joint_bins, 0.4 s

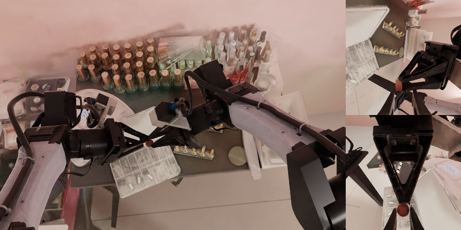R joints 20 112 76 -35 -64 -68, 323 51 142, -18 90 -41, 98 19 -1, 16. L joints -1 92 58 -37 59 -22, 318 83 155, 17 -85 -49, 9 -49 87, 23. Camera 42 36 823, 45 -4 -89, -9 -100 0

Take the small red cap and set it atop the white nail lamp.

128 128 128 128 129 128 28 124 128 125 137 127 122 60
